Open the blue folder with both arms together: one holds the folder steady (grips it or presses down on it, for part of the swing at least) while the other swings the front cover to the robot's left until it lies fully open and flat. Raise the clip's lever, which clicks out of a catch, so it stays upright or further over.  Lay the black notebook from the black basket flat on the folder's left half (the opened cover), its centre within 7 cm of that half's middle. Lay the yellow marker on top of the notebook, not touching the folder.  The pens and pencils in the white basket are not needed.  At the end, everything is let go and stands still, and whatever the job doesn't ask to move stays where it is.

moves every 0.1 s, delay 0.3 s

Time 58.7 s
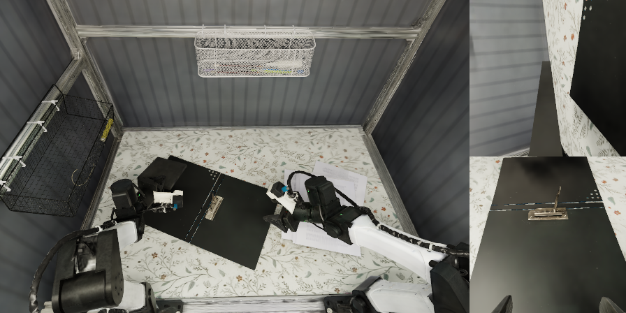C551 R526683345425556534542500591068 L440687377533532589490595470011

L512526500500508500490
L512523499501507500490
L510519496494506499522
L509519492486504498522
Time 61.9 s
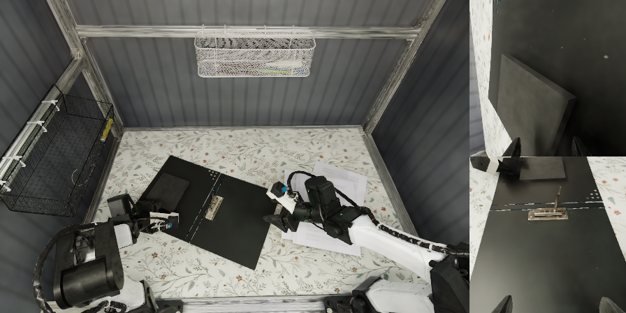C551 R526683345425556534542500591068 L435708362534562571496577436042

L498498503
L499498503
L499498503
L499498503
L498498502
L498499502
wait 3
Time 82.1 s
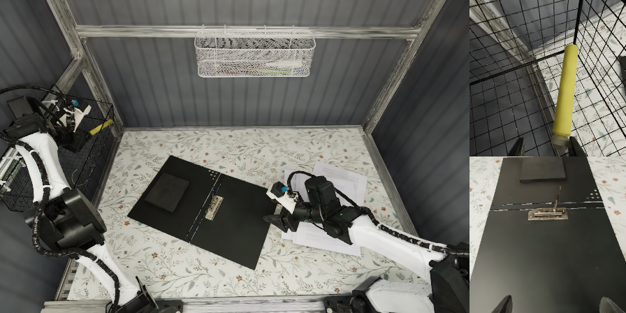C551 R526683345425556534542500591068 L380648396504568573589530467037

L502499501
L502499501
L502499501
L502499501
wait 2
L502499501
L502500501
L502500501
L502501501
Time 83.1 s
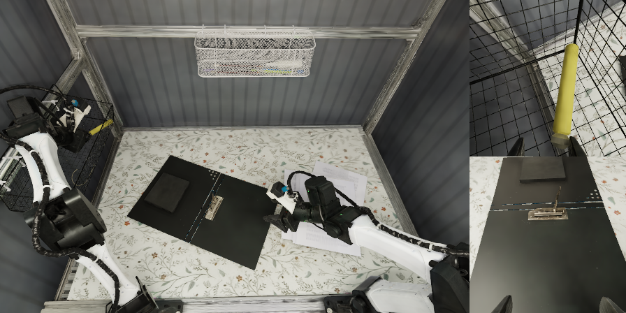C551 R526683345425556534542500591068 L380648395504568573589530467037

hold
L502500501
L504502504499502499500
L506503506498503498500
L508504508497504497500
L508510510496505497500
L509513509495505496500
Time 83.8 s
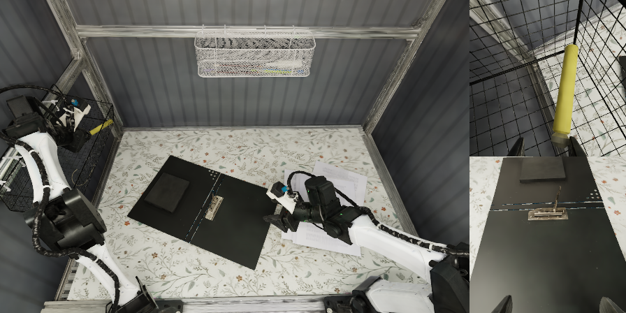C551 R526683345425556534542500591068 L381646396504568573589530467037

L510515508495506496500
L510513506495505496500
L510512505495505496500
L510512506495505496500
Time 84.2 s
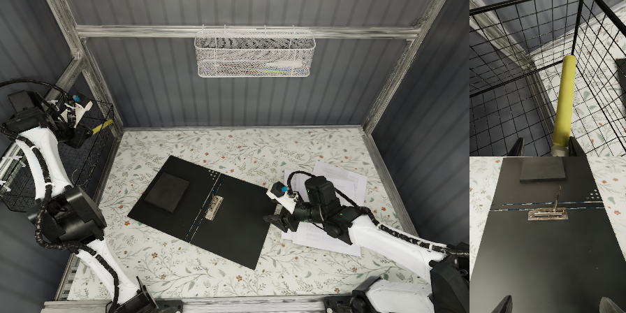C551 R526683345425556534542500591068 L382647398507570571589528464037

L509512505496505496500
L508513503496504496500
L507513501497503497500
L505510502498503498500
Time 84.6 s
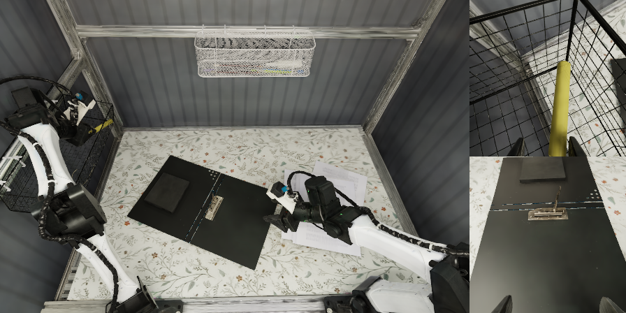C551 R526683345425556534542500591068 L384647400510571570588526460037

L504509502498503498500
L504509502498503498464
L504509502498502498464
L503508502499502498486
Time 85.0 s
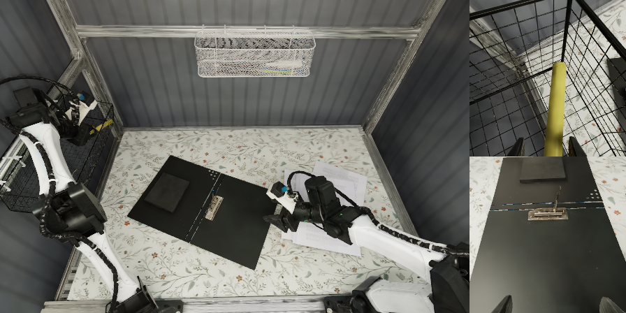C551 R526683345425556534542500591068 L384648400511572568588525459037

L500508504499501499487
L500508504499500499487
L500507504499500499487
L500507504
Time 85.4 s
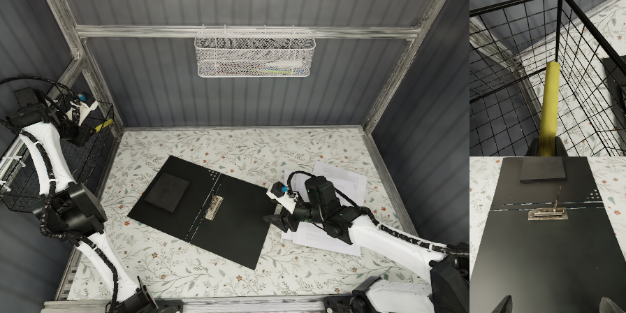C551 R526683345425556534542500591068 L385648399514572568587523457014

L500507504
L500507504
L500507504
L500507504
L500507504
L500507504
L500507504
L502494499506498498490
L505480494513497497490
L508467490518495496490
L511453487521494496490
L518438485521494496490
L523425483522495497490
L526418482522495498490
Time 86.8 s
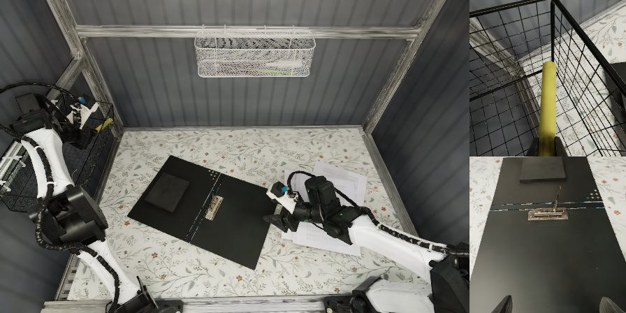C551 R526683345425556534542500591068 L387648398513566574590524463013

L525423481521494499490
L519445486515495499490
L510465491510496499490
L501479494506496499490
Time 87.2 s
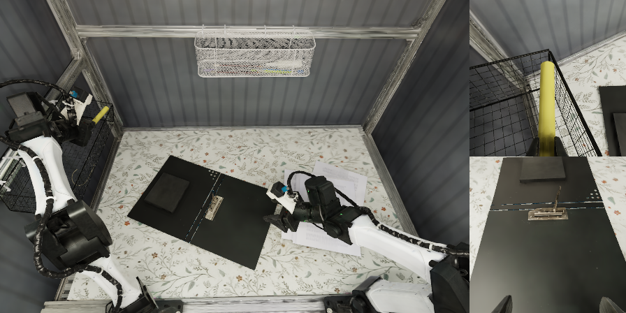C551 R526683345425556534542500591068 L394630393511552585592527472013

L499486495504497500490
L499486494504497501490
L499486494504498501490
L500486494504498502490
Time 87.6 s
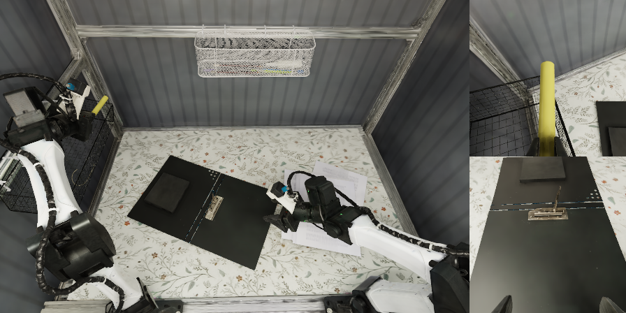C551 R526683345425556534542500591068 L396625393510548587593526474013

L501485495504498502490
L501488496503499502490
L499495498
L497502500
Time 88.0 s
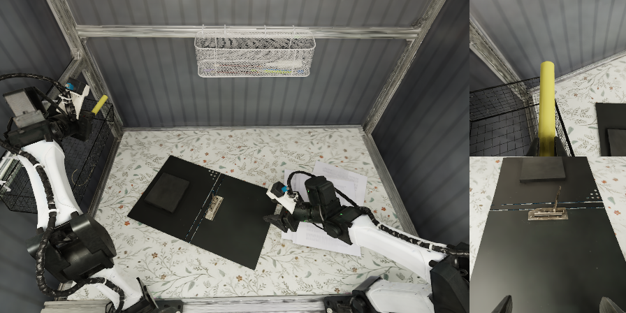C551 R526683345425556534542500591068 L397623392510545589593527476013

L498504502
L498504501
L498504501
L498504501
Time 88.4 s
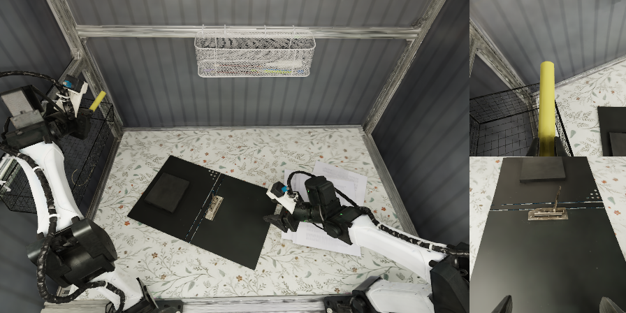C551 R526683345425556534542500591068 L397620391509544590593529477013

L499504501
L499503501
L499503501
L499503501
L499503501
L499503501
L499503501
L499503501
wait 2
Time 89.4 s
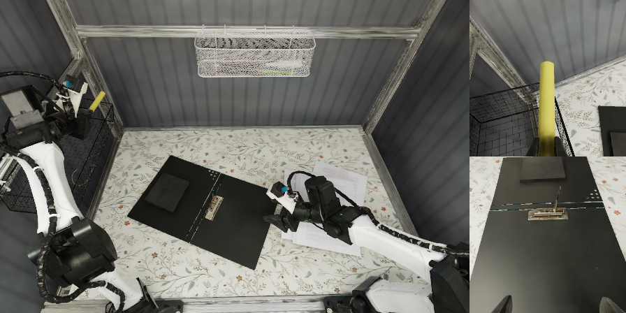C551 R526683345425556534542500591068 L397621391508544589593529477013

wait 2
L515502497500498495490
L529505493499497491490
L534505491500495489490
L541494489503495489490
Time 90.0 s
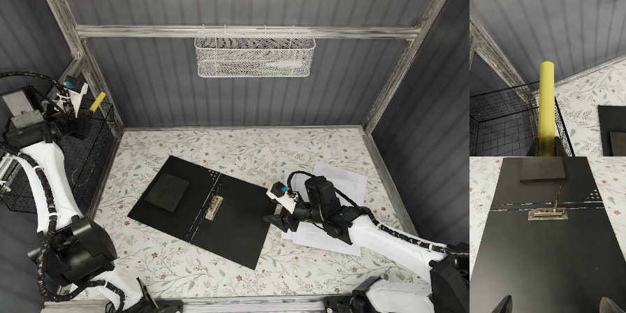C551 R526683345425556534542500591068 L396622391509545589593527477013

L540486488506493489490
L534486489506493490490
L532495491505493489490
L530503492504494489490
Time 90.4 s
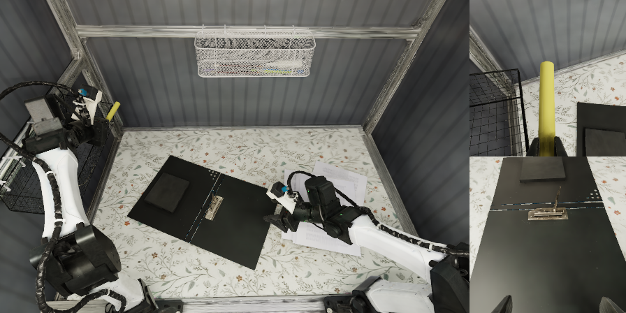C551 R526683345425556534542500591068 L409629389512549586597514479013

L529508492503495490490
L526512493503498493490
L521515494504499496490
L518519494504501497490
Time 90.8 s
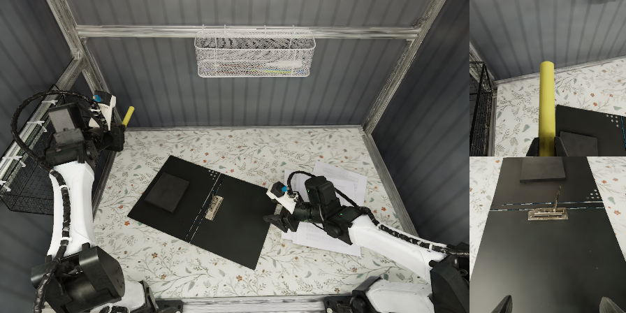C551 R526683345425556534542500591068 L421634385514549586598502482013

L517523495503503499490
L515523497504505500490
L515523497505506501490
L512510498506505501490
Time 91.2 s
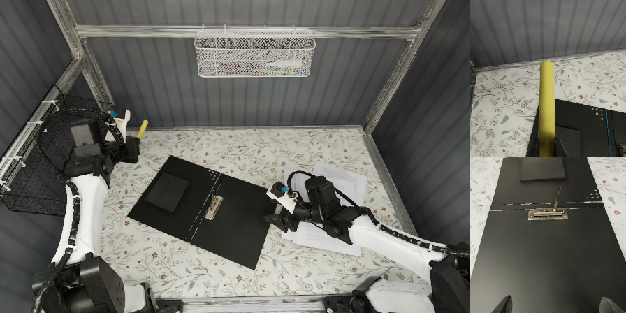C551 R526683345425556534542500591068 L427646383518552583598496481013

L514509498507507501490
L516510499507508502490
L519521497506510502490
L516513498505508502490
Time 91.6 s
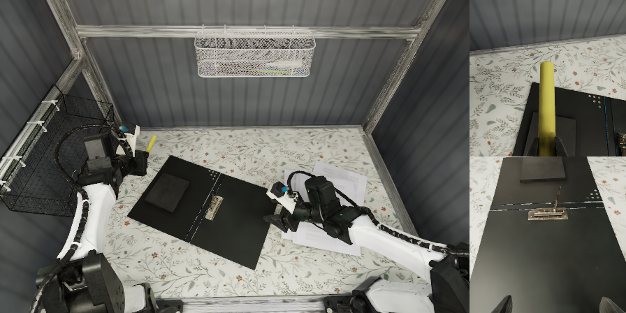C551 R526683345425556534542500591068 L430657381521555581598494479013

L514514499505508502490
L513517500505508502490
L515528498503509502490
L513536498501509502490
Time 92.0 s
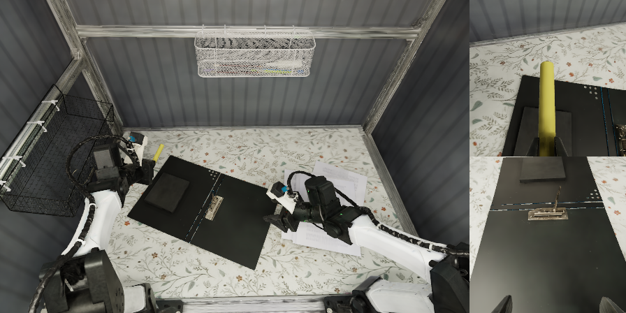C551 R526683345425556534542500591068 L433666380525555579596494473013

L511537500501509502490
L508533501502508502490
L504533502502506502490
L501533503501505503490
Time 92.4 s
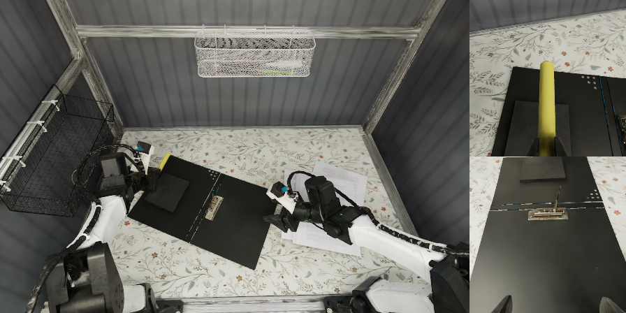C551 R526683345425556534542500591068 L436678378529558576595494468013

L500529503501505503490
L498531503501505503490
L496530502501504503490
L494529501501503503490
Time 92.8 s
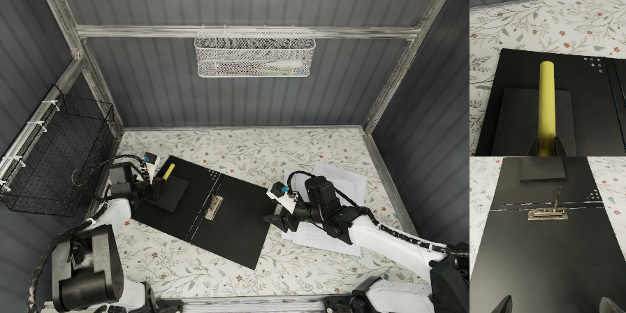C551 R526683345425556534542500591068 L437691377531562571593493465013

L495518501502502502490
L496513502503502502490
L497511502503502502490
L497514501
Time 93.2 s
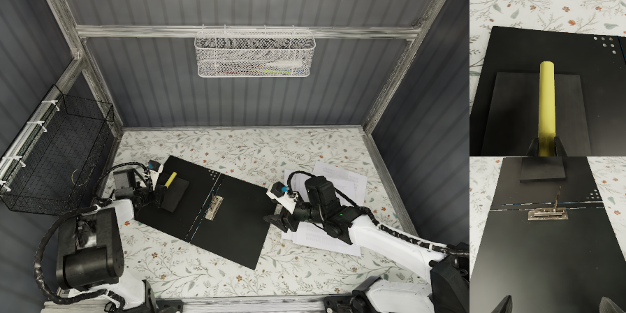C551 R526683345425556534542500591068 L435702377532566568593494463013

L497514499501502501490
L498510499
L499507499
L500507499
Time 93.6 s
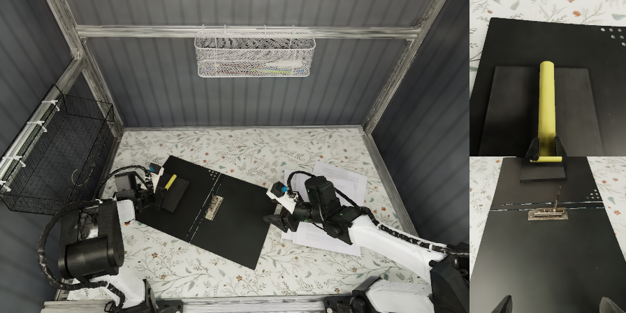C551 R526683345425556534542500591068 L434706378531566568593495463013

L500507499
L500508499
L501508498
L501507497
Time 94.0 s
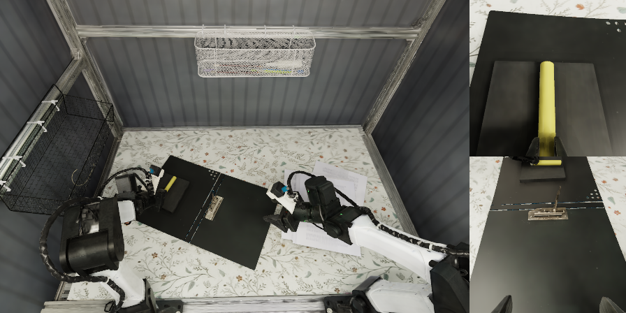C551 R526683345425556534542500591068 L434708378531566568593496463013

L501506496
L501506496
L501506495
L501506495
